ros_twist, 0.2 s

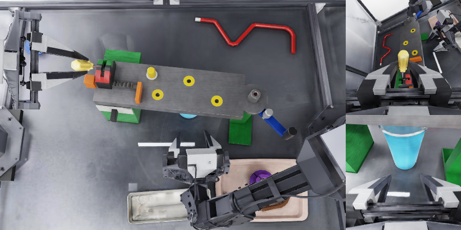R 16 -67 57, 90 6 -42, 6 -100 -1, 57. L 81 140 313, 13 -88 -46, -90 8 -42, 17. Camera -151 -22 794, 29 1 -96, 0 -100 -1

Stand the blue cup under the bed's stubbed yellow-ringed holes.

right_twist: {linear: {x: 0.000, y: 0.000, z: 0.000}, angular: {x: 0.00, y: 0.00, z: 0.00}}
right_gripper: {position: 0.057}
left_twist: {linear: {x: -0.007, y: 0.007, z: -0.025}, angular: {x: -0.05, y: -0.02, z: -0.04}}
left_gripper: {position: 0.000}
